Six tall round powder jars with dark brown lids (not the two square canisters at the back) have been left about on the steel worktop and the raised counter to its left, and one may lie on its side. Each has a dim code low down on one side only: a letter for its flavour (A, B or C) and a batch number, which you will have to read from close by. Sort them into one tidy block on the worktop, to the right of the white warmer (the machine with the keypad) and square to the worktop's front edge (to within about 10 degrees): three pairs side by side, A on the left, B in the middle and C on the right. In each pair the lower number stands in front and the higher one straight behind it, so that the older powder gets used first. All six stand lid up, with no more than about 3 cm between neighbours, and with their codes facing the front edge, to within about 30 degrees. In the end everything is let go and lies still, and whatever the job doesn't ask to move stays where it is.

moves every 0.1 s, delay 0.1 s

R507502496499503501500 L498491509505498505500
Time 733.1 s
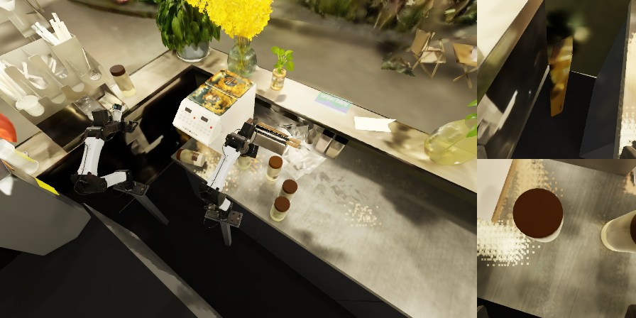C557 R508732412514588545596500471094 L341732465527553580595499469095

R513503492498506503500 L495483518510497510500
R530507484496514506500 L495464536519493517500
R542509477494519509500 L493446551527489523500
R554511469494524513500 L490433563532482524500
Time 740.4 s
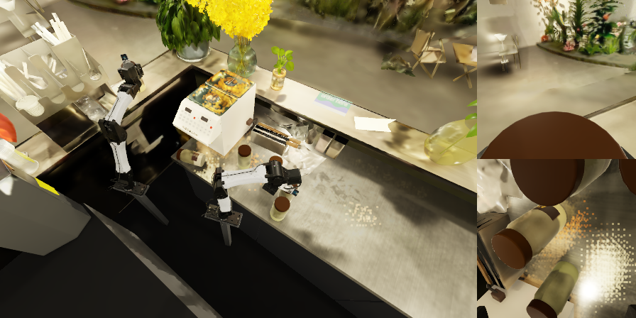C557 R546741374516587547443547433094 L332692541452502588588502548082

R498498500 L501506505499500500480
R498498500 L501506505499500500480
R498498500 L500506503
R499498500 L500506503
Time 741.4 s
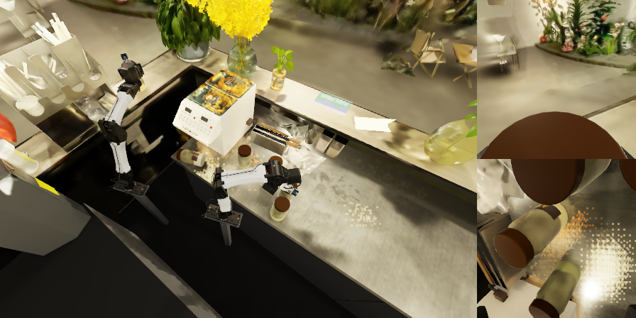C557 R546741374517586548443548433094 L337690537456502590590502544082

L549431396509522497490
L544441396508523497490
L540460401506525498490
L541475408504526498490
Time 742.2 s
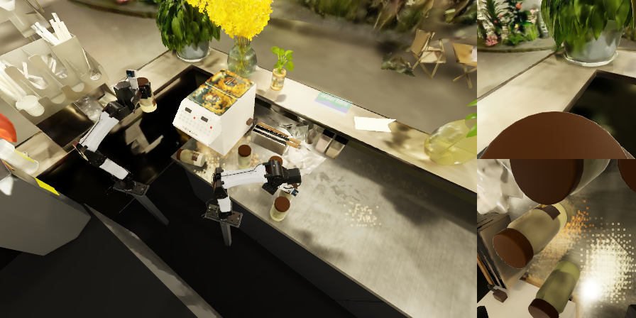C557 R546741374516587547442547433094 L373686485511512599599508488082

L541493417506535493490
L542494419506535492490
L544496422506536491490
L546497425505536489490
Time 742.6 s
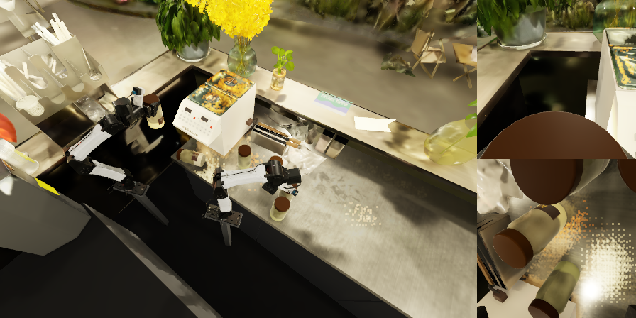C557 R546741374516587547442547433094 L390695461547517587587508452082

L547498429504535488490
L549495433504534485490
L551492436503532483490
L552490437503531482490
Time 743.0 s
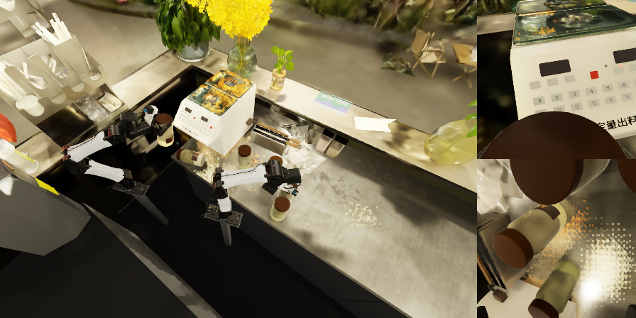C557 R546741374516587547442547433094 L408711440574526563563508423082

L555488439502529480490
L558489442501528480490
L561492446500526480490
L562492448499524480490
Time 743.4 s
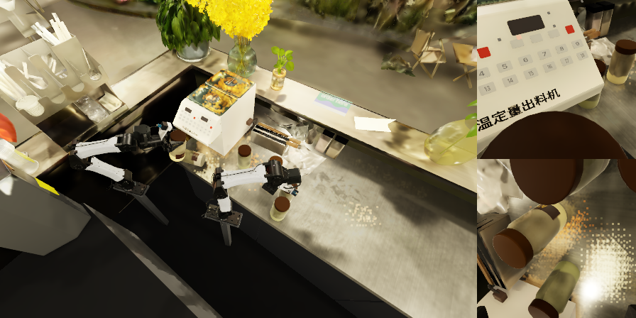C557 R546741374516587547442547433094 L428725422588529537538504408082

L564489452499522478490
L565486455499521476490
L567484462500519473490
L568481467501517471490
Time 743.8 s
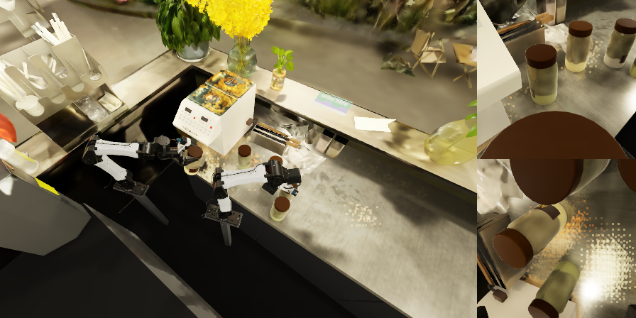C557 R546741374516587547442547433094 L449743410593532517519499402082

L568479475502515468490
L568473479503514466490
L564460485504512463490
L559449488505511461490
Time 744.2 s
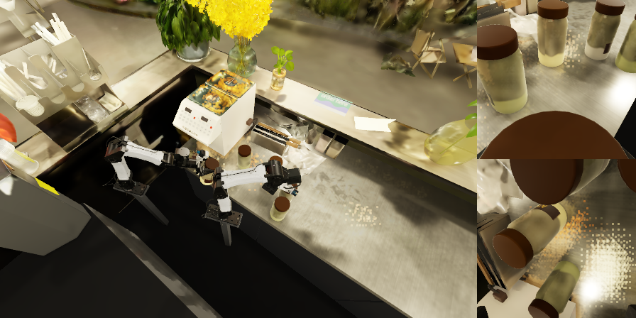C557 R546741374516587547442547433094 L470765406595530505507496400082

L544439491505508463490
L532437493505506467490
L516439493504504473490
L508438494504503477490
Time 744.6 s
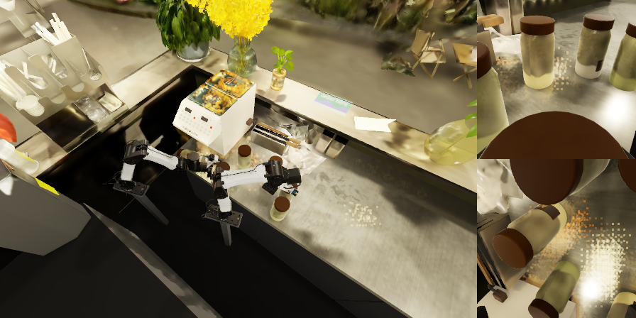C557 R546741374516587547442547433094 L481767404599516500501496400082

L504438494504503479490
L503438494504502480490
L503438495504502480490
L503438495503502480490
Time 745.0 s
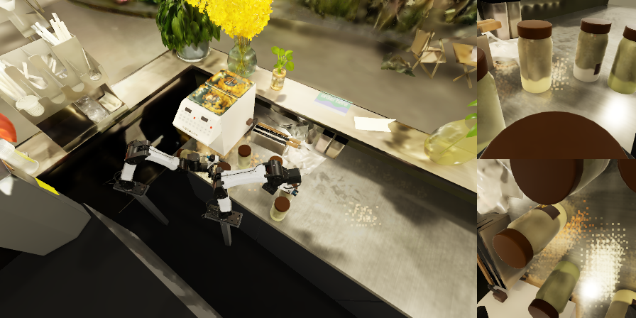C557 R546741374516587547442547433094 L481767404599515499500497400082

L503440496503502480490
L501446496502501482490
L499456498502501486490
L498466499501500490490
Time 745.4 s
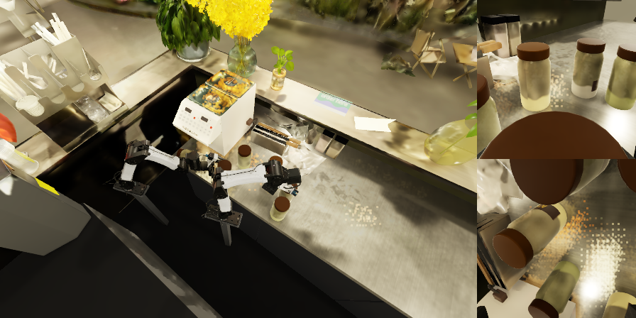C557 R546741374516587547442547433094 L483759404600504498499498400082

L497474500501500493490
L498483499501500495490
L499493500
hold
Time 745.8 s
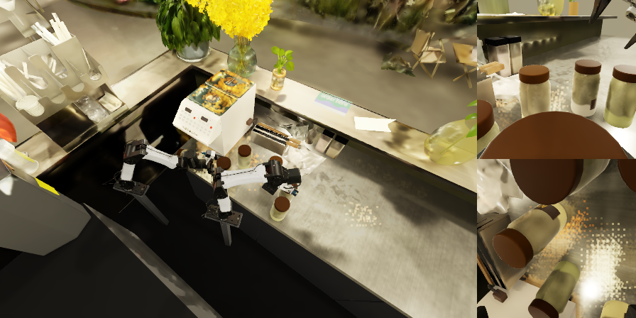C557 R546741374516587547442547433094 L482751404600496498498500400082

L501506501
L501507500
L501507500
L501506500
L501506501
L501506501
L501506500
L501506500
L501506500
L501505501
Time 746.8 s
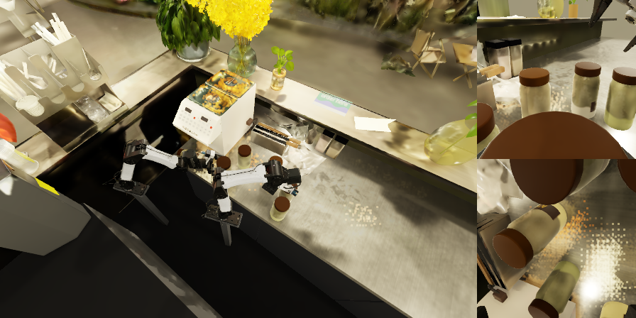C557 R546741374516587547442547433094 L482751404600497498498500400082

L500504500
L500503500
L500503500
L500503500
L500503500
L500503500
L500502500
L500502501
L500503500
L500502500
L500502500
L509511501
L518520502499500502490
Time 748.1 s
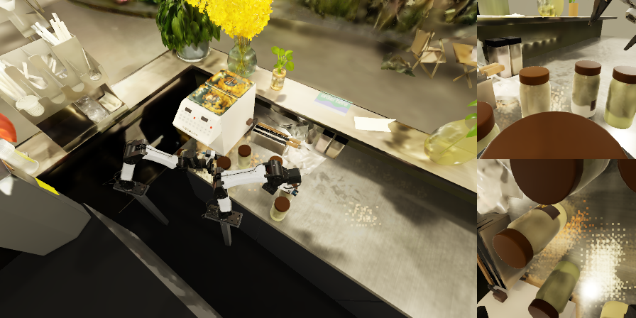C557 R546741374516587547442547433094 L482751404600497498498500400082

L528535503499500503490
L531546503499500505490
L524544502499500505490
L515536501499500505490
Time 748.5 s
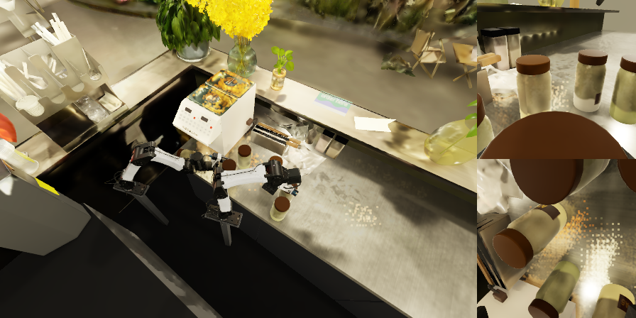C557 R546741374516587547442547433094 L491764404600502498498499400082

L507521501499500503490
L505511500
L503515500499500502490
L503517500499500503490
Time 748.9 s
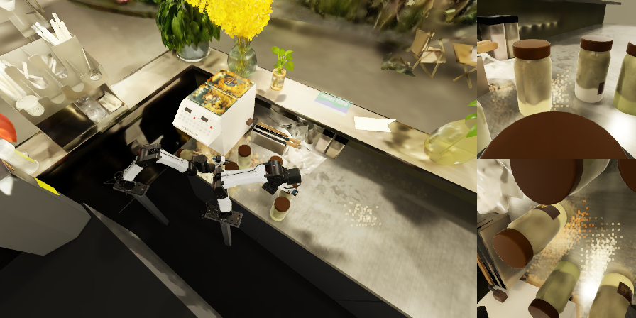C557 R546741374516587547442547433094 L493768405600503498498499400082

L502517500499500503514
L501517500499500503513
L501517500499500504512
L499529500499500508500
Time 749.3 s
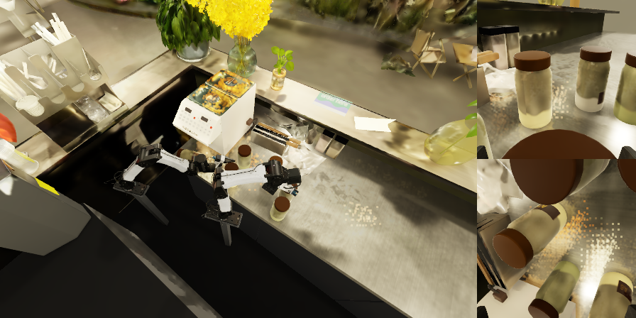C557 R546741374516587547442547433094 L494762405600495498498500400093

L498539500498500512500
L498541500498500513500
L487557500498500520500
L476572500497499527500
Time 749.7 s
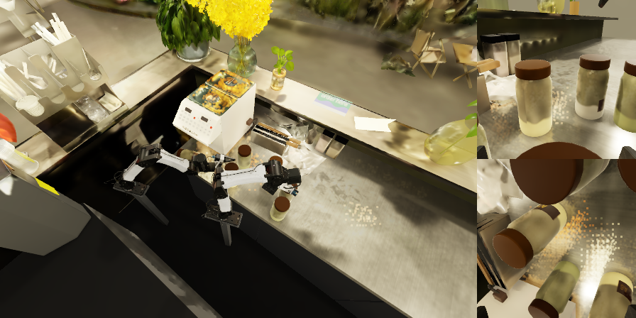C557 R546741374516587547442547433094 L494764405600497498498500400093

L463563500497499526500
L457532500498499519500
L450498499497499511500
L447480498496500507500
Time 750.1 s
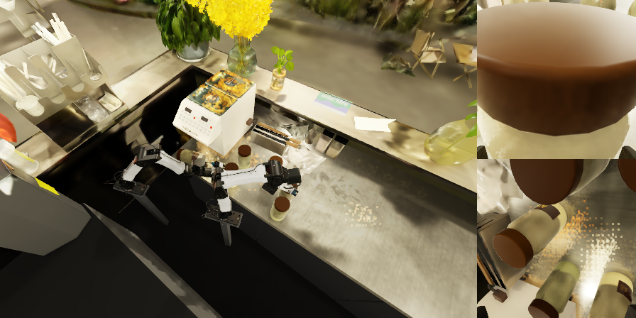C557 R546741374516587547442547433094 L481783403597522498499497400093

L442491498486502511500
L438511498476503517500
L434526502460502525500
L429532503449500530500
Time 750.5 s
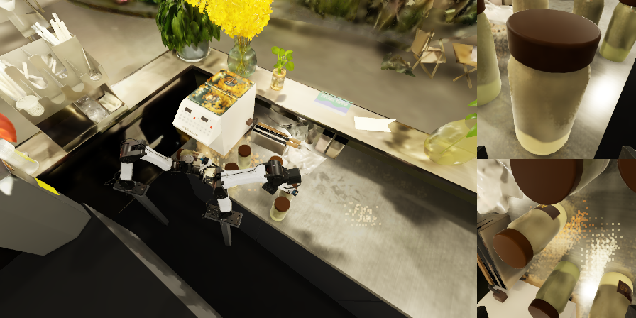C557 R546741374516587547442547433094 L463780404595531492499480402093

L432518511441495530500
L436505516438490528500
L440492527440482525500
L440487533444476524500
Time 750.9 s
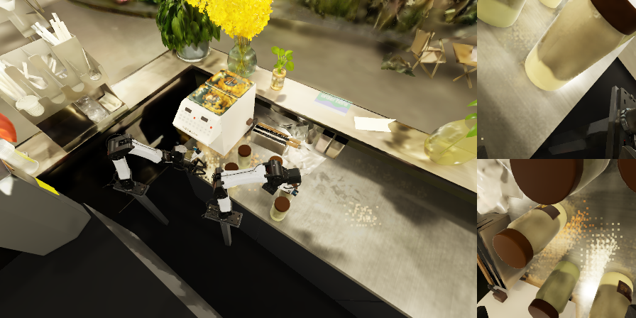C557 R546741374516587547442547433094 L446780414589543483517435426093

L438488537452470521500
L436490539459465520500
L438494534466464517500
L440499532471464515500
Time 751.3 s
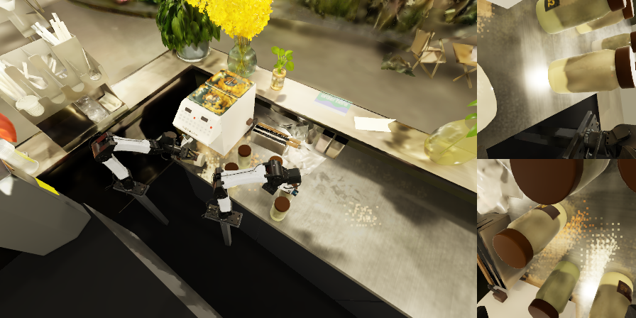C557 R546741374516587547442547433094 L430769431588548495543417466093

L451504523478472512500
L462506517484478509500
L476511507489487508500
L483513500492492507500
